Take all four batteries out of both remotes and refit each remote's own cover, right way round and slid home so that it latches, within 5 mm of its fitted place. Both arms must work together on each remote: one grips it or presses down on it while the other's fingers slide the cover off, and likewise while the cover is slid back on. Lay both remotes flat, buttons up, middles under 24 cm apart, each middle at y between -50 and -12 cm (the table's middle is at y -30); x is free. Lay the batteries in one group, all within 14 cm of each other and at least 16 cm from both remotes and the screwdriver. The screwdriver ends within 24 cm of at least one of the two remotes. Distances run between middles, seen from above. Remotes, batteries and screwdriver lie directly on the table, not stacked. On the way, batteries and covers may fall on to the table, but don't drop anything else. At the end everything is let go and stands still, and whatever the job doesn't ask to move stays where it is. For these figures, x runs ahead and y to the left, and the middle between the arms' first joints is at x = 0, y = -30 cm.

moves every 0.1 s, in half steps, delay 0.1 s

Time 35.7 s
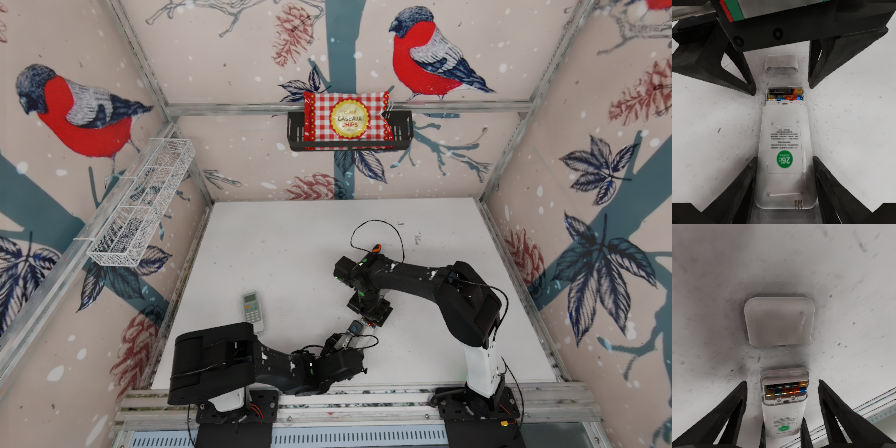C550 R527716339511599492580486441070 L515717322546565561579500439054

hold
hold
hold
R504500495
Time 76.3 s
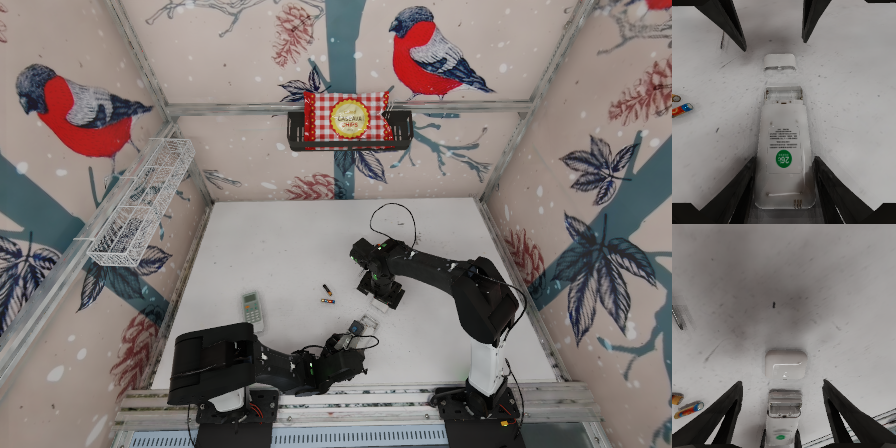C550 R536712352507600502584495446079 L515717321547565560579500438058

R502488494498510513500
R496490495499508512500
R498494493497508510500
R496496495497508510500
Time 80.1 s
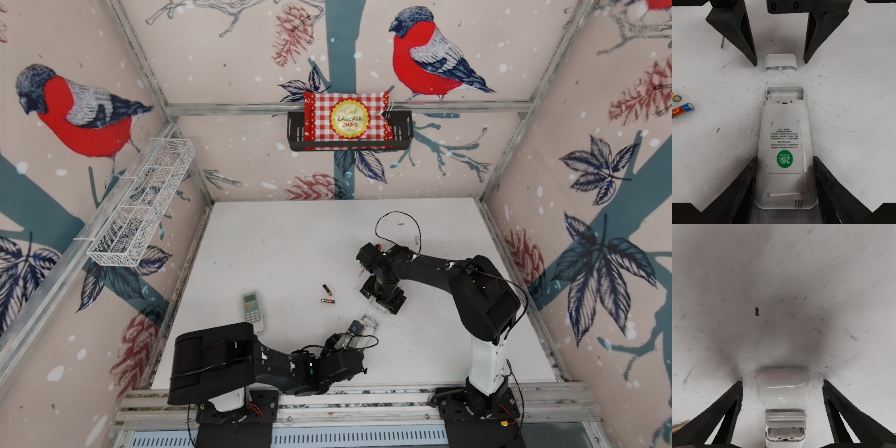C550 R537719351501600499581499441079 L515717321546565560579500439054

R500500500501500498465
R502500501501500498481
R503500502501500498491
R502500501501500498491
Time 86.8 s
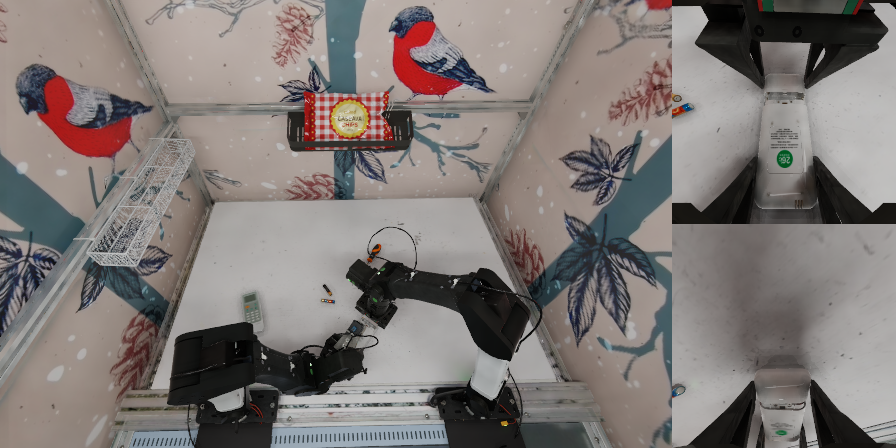C550 R529717339497600502579503439054 L515717321546565560579500439054

R497506500495502494490
R497506500
R494506501
R497506500
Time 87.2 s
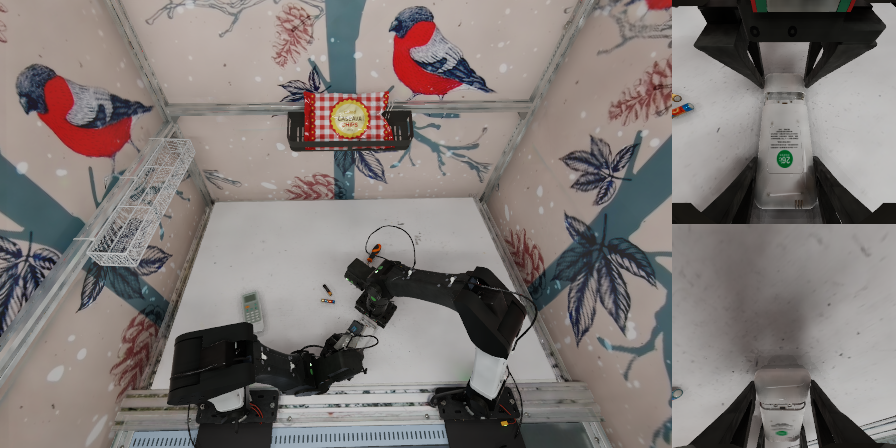C550 R529717340499600500579501439054 L515717321546565560579500439054

R497504500
hold
hold
hold
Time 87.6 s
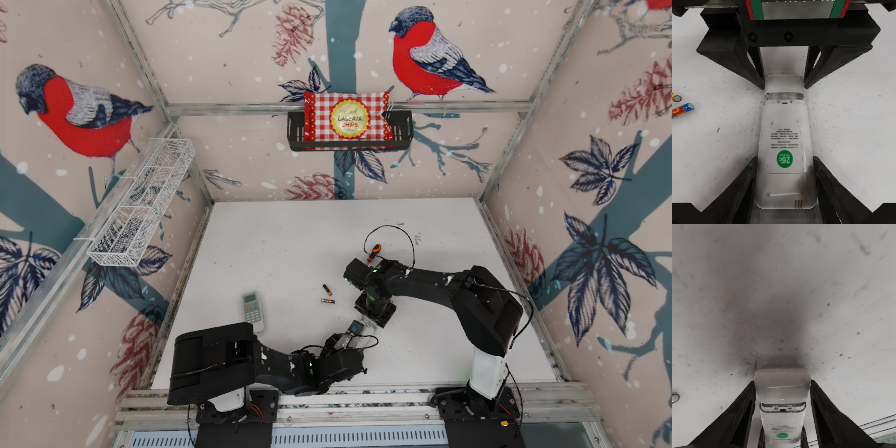C550 R529717340501600499579499438054 L515717321546565560579500439054

R495504496
R493504490
R491504486
R489504482500498500490
R484504478498496503490
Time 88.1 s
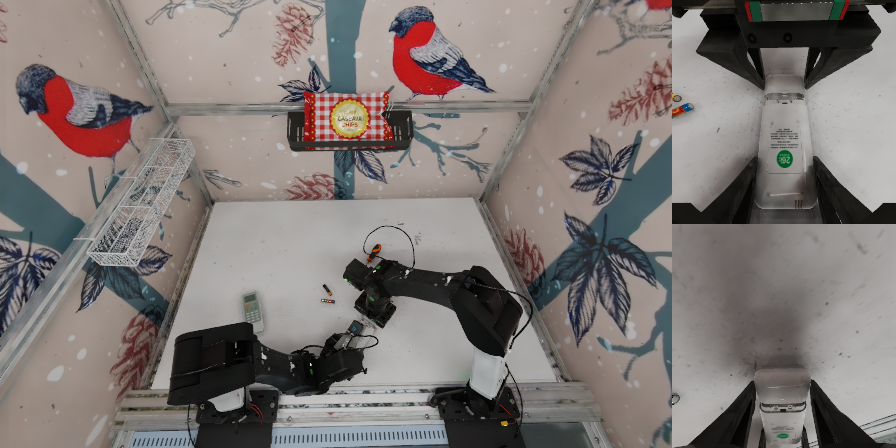C550 R529717339501600500578499437054 L515717321546565560579500439054

R481504473494494505490
R479504469491494508490
R477504467487494510490
R471504458482496514490
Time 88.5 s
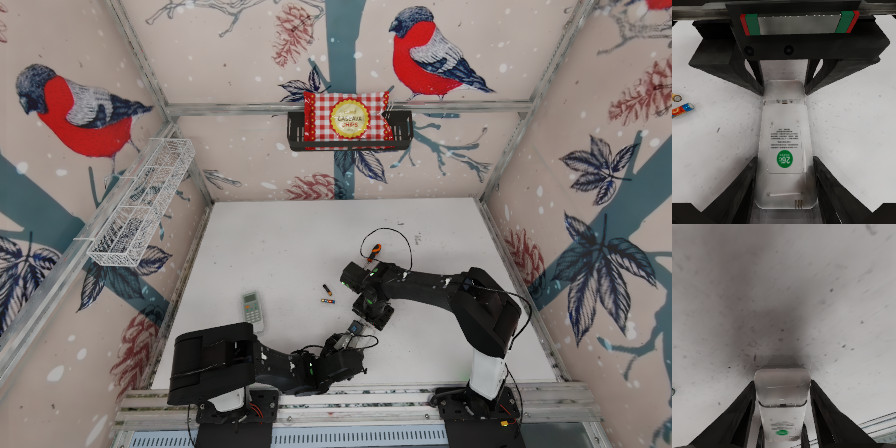C550 R528717338501600500579499439054 L515717321546565560579500439054

R464504448477496517490
R461504443474496521490
R457504440472496521490
R457504440474496521490
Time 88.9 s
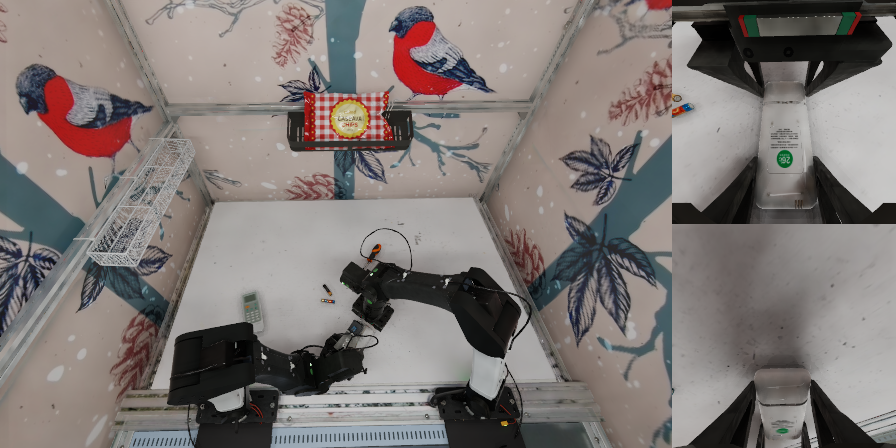C550 R527717337500600498578499438054 L515717321546565560579500439054

R462504444476494519490
R470504457481494516490
R478504466486494512490
R482504471488494509490
R485504476491494508490
R489504482494494505490
R492504487498496503490
R497504490500496500490
R499502494503498500490
R501502496504498498490
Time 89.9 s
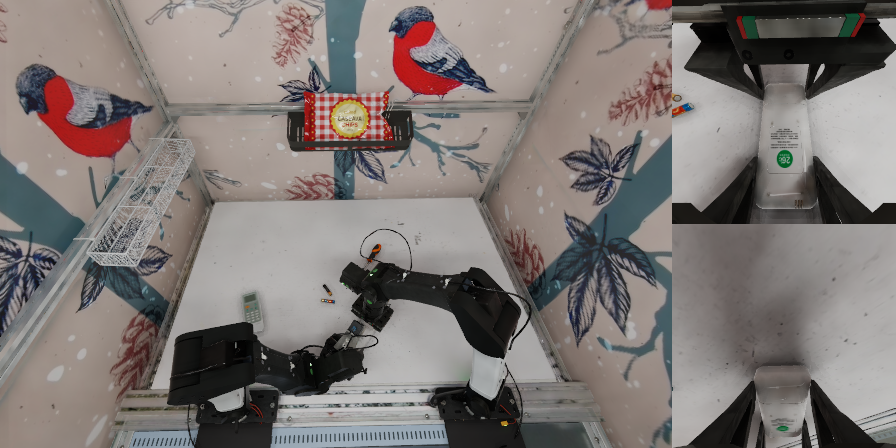C550 R527717336500600498578499438054 L515717321546565560579500439054

R501502496
R501502496
R501502496
R501502496
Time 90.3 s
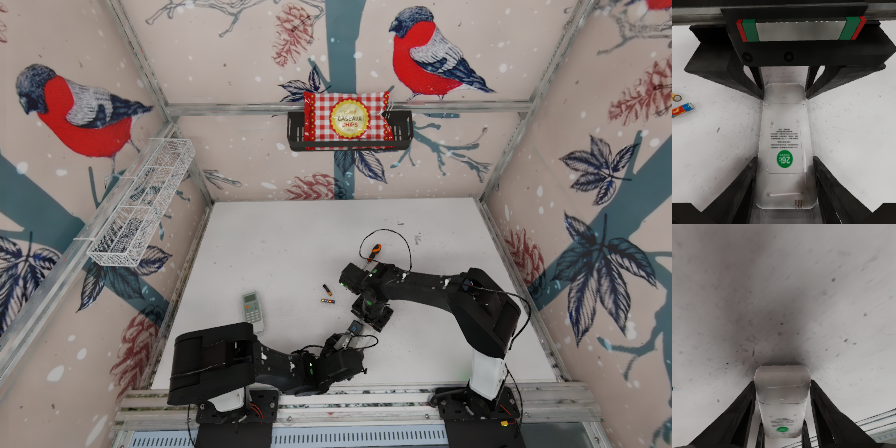C550 R527717336501600499579499438054 L515717321546565560579500439054

R501502496
R501502496
R501502496
R501502496
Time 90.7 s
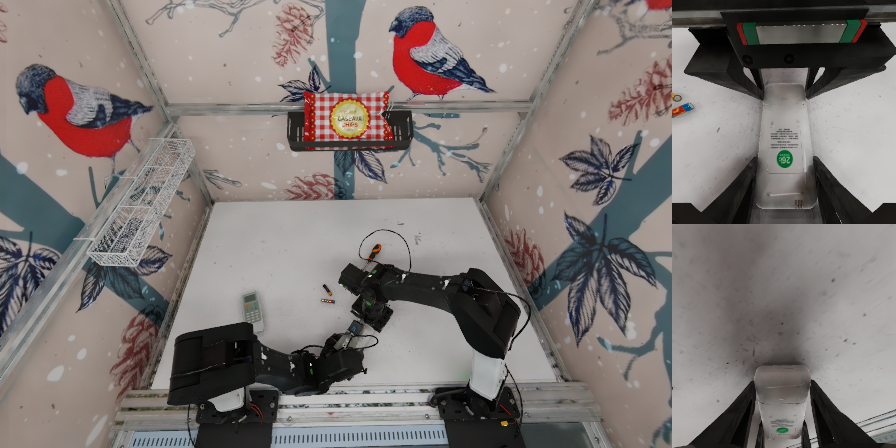C550 R527717336501600500579499438054 L515717321546565560579500439054

R501502496
R501502496
R500502497
R500502497
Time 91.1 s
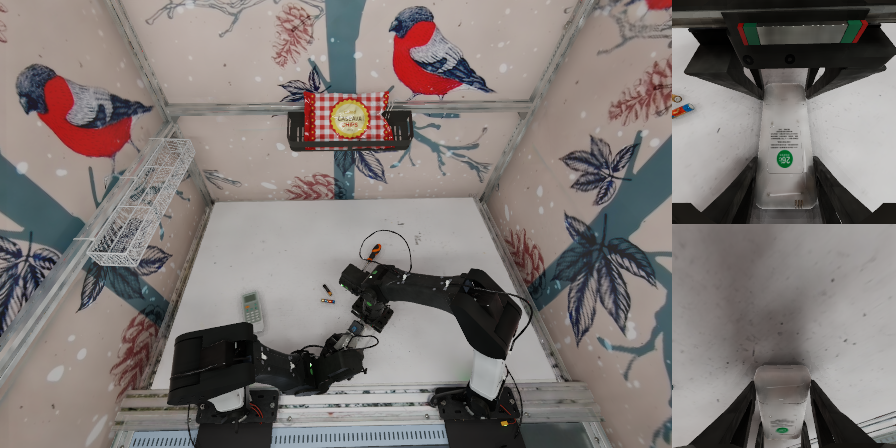C550 R527717336501600500579500438054 L515717321546565560579501438054

R500502497
R500502497497500500519
R500502497497500500519
R500502497497500500514
hold
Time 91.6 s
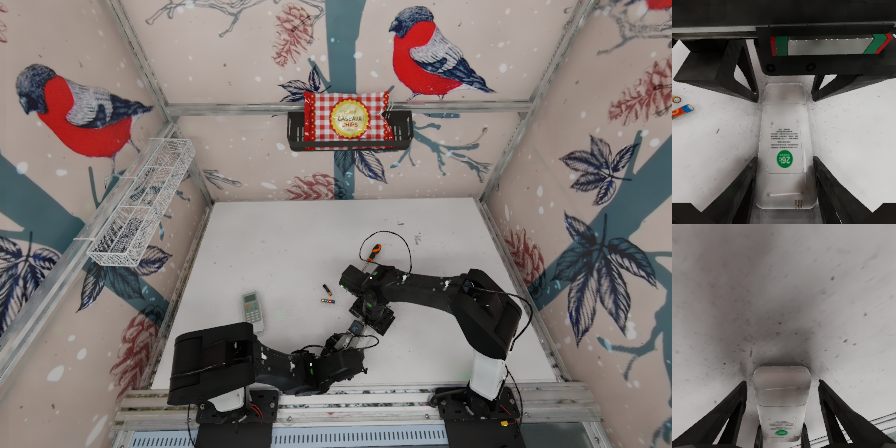C550 R527718336501600500579499439071 L515717321547565560579501438054

hold
hold
R500470503500500500519 L498496499
R500444503500500500519 L498492499
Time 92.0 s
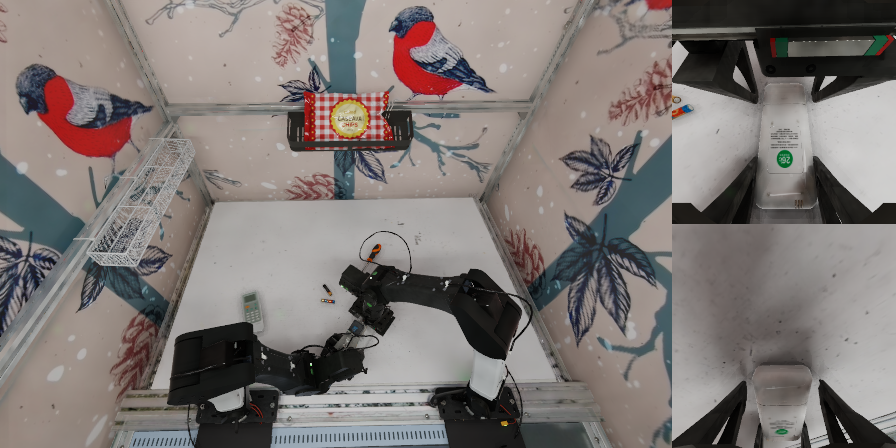C550 R527718336500600499579499439076 L515717321547565560579501438054

R502410504508500509510 L498464499494498491490
R504386505517498518500 L500438500489496482490
R510378503527496528500 L500422503481494468490
R513386502532494534500 L501428506476494462490
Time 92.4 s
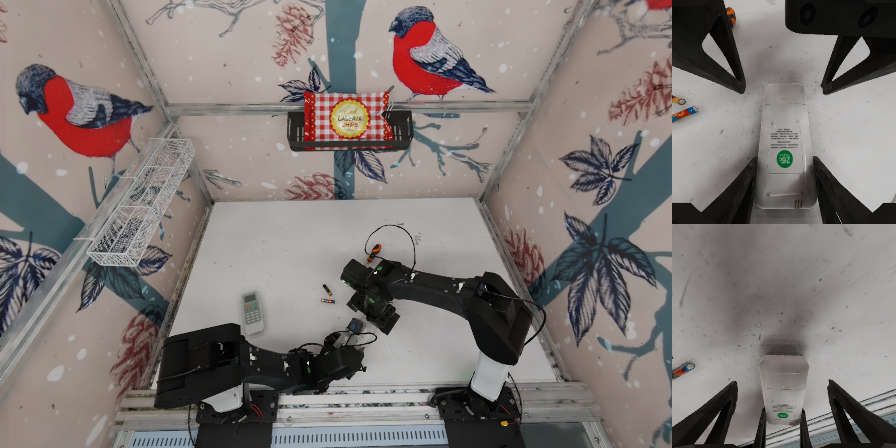C550 R526707336496600503579505439090 L515712321550564559579495439054

R520410503532492534500 L495446506471496463490
R517424510533492535500 L492458507468498463490
R507432523537490541500 L492464511467498460490
R502432534539490545500 L492468511469500459490
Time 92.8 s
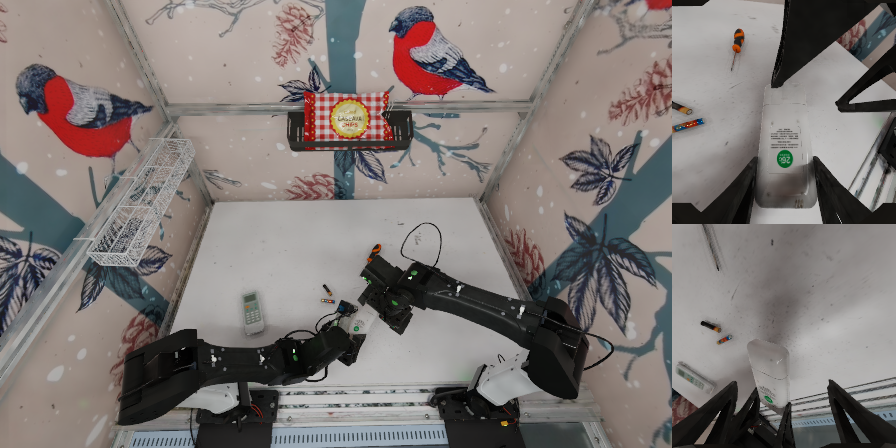C550 R530694334479597516578526443090 L515700325560558554578471445054

R496436542539488547500 L494470515467502457490
R489440544541488549500 L500464520469502451490
R484444548543486550500 L506456525471502448490
R481446548543484553500 L509452524474504445490
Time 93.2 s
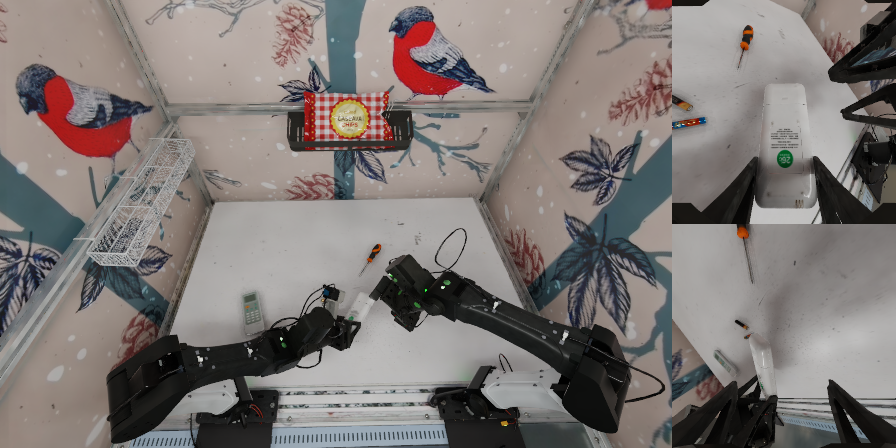C550 R533689337461588528572548450090 L512697331568555549573448456054

R476444555543484555500 L511450526474504445490
R473440555545484557500 L509450527475504443490
R466436555547482558500 L511454526475506446490
R465432553549482557500 L509452524475506446490
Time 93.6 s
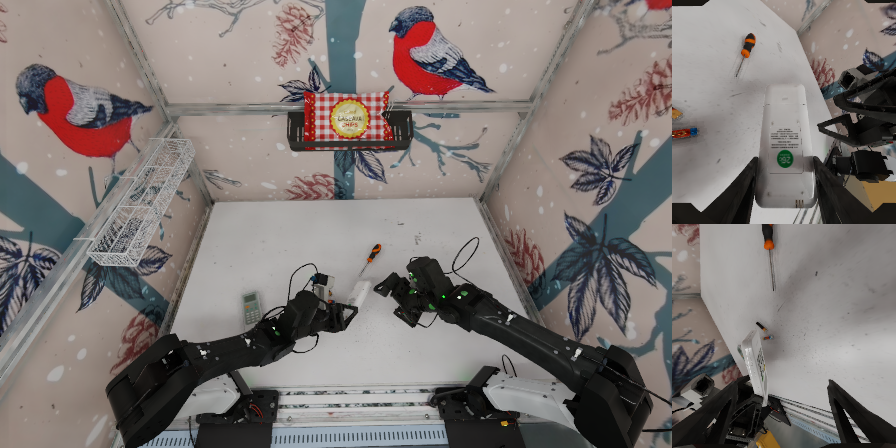C550 R535689342444575536562567458090 L511693338577545545561427468054

R463426552548484556500 L510450523480506447490
R464420548549484555500 L509446522483506450490
R462416547547486553500 L508446519485506454490
R466422545544488551500 L507446518487506455490
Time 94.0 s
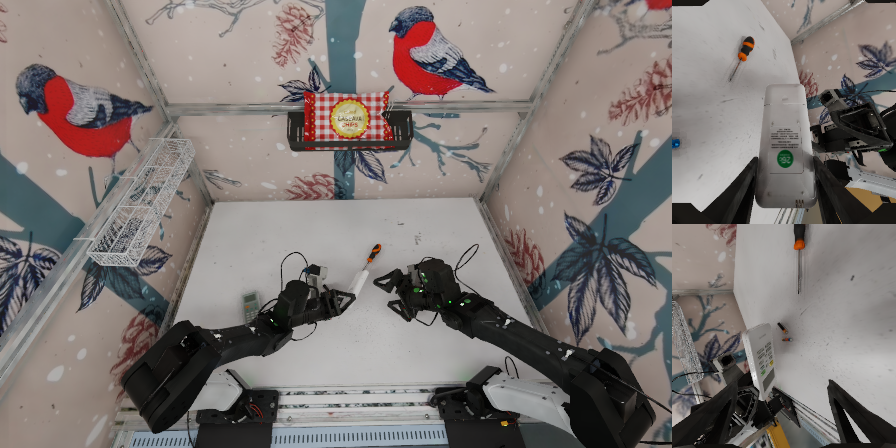C550 R532688348429557541547582468090 L511690344584533542544413481054

R469426541539490547500 L507448518489504459490
R471424538539490545500 L507448518490504460490
R471420535539492545500 L505446516493504462490
R473420535537494543500 L503446520495502464490
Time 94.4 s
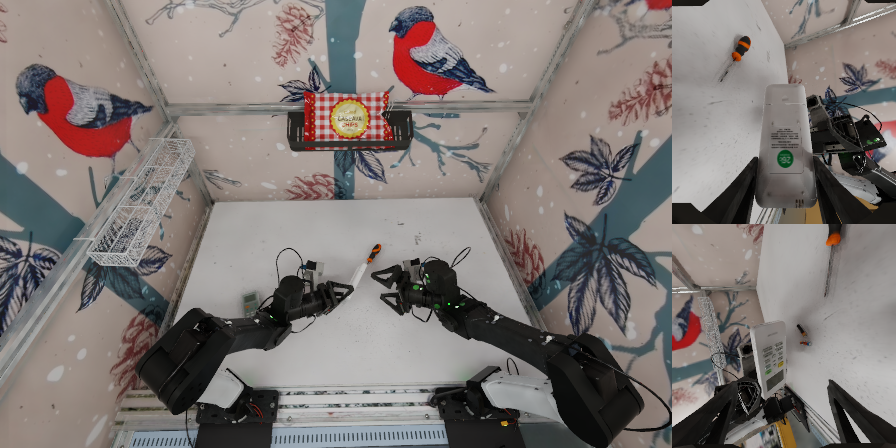C550 R529686352419540543533591477090 L511687348588524541530405491054

R476422532537494541500 L503444520495502464490
R477420530537496541500 L504444521497502465490
R478420529537496541500 L503442522497502465490
R479424524537496541500 L503442522498502466490
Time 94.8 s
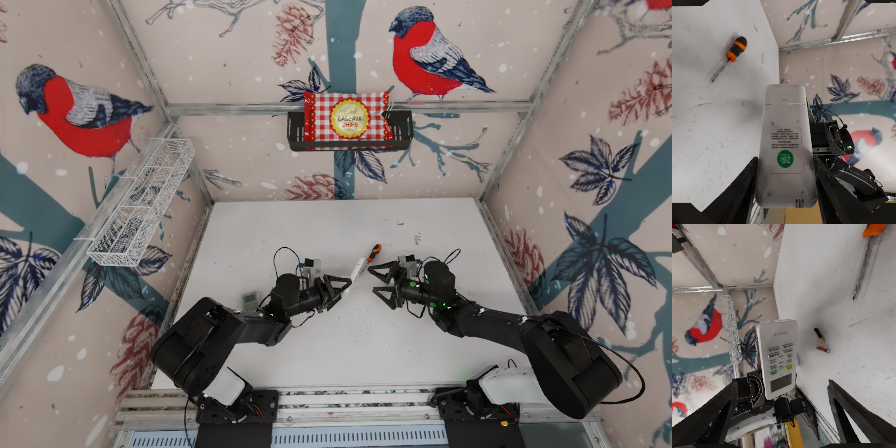C550 R525684356414526544520596483090 L511685351590516541517402500054

R477426523535496537500 L501444518500502470490
R474426521533498533500 L500448513502502474490
R473426519531498526500 L501456506504504481490
R468426519529498522500 L502462501508504486490
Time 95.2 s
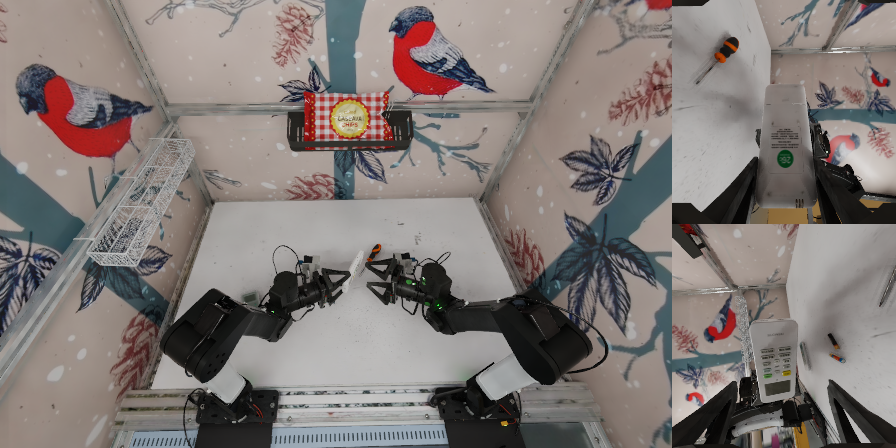C550 R522684359411515544509599486090 L511682355590508542506400505054

R469426521530500517500 L503470500510504490490
R469428524528502516500 L501472498509504492490
R473440525525504514500 L501474498509504494490
R479448524523504513500 L501474498509502494490
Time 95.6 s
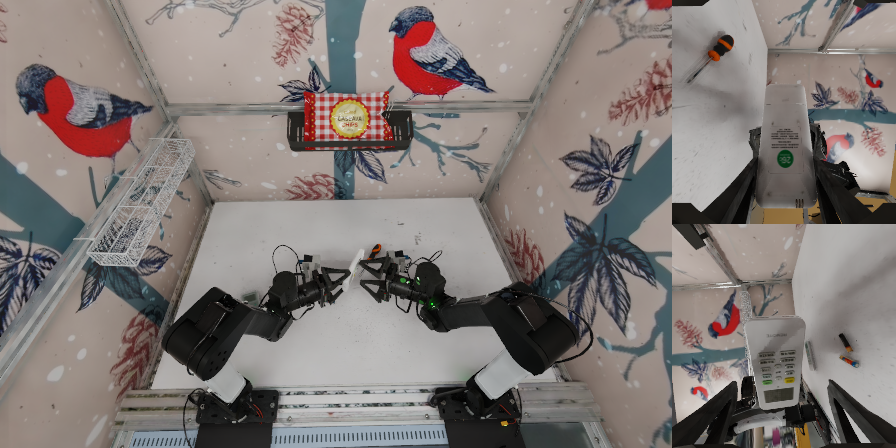C550 R517682360410511542507599489090 L511680355591506541504400506054

R482452524522504511500 L500478500509502494490
R489448522523504513500 L500482500508502496490
R487446520523504513500 L500488500
R486452519523504513500 L501492498
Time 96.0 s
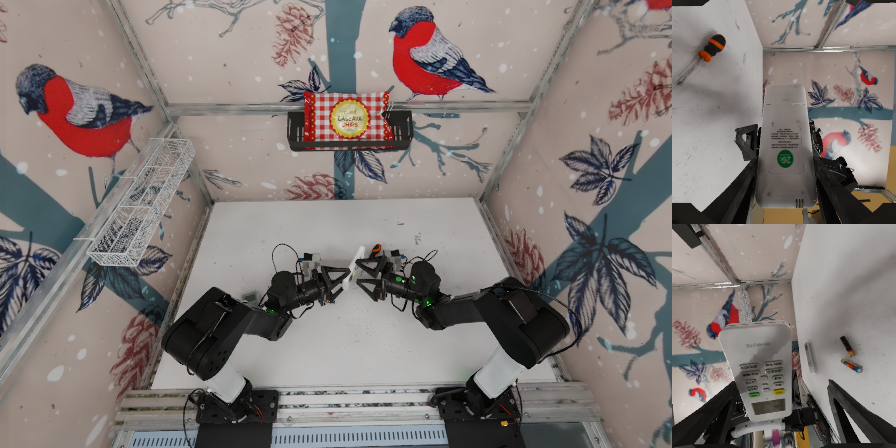C550 R515683361410511542507599489090 L511678355591503541502400503054

R484458521522504511500 L501494498
R487458518520504510500 L501496498
R491458516518504509500 L501496498
R495458514517504510500 L501496498
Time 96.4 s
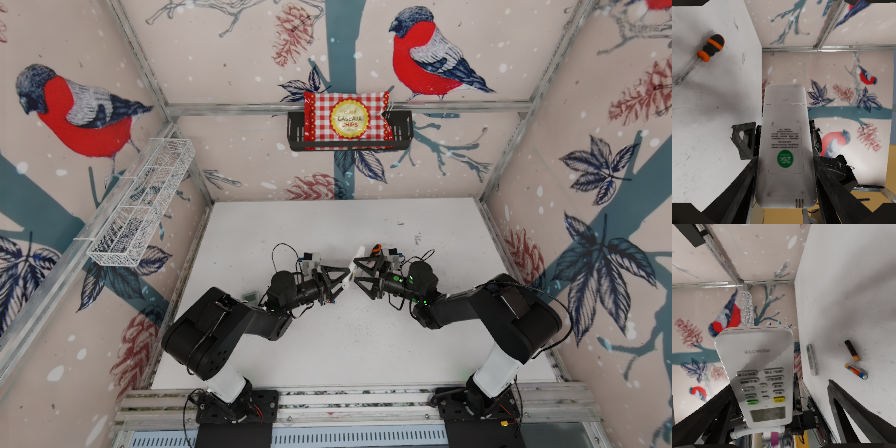C550 R514683363410509543505599491090 L511678355591502540502400503054

R495460514517504510500 L500496500
R495460514516504509500 L501496498
R496460512516504509500
R497462510514504508500
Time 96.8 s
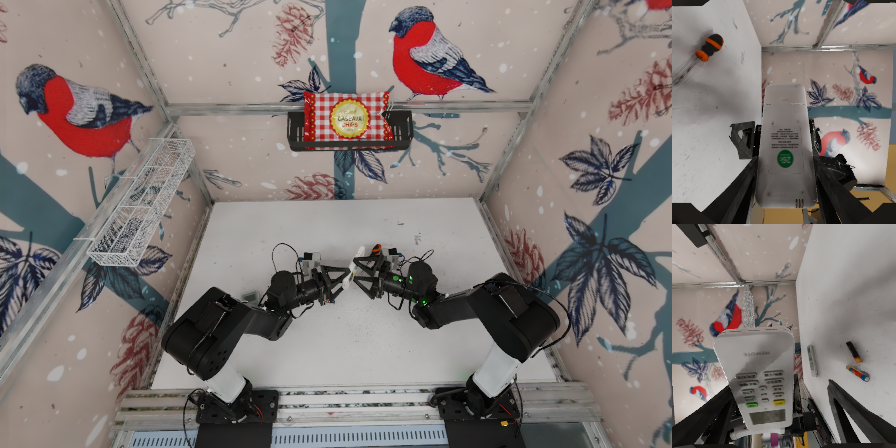C550 R513682363410507543504600492090 L511677355592502540501400502054

R500468507512502507500
R499474504511500506500 L500506500
R499482502508500503500 L499506502
R500490500 L500506500
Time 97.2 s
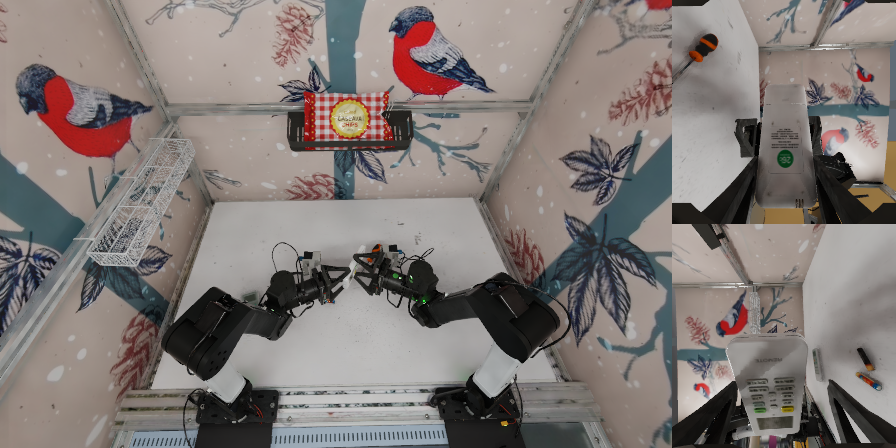C550 R513679364410503544502600497090 L511677355592501540500400500054

L500506500
L500506500
L500506500
L500506500
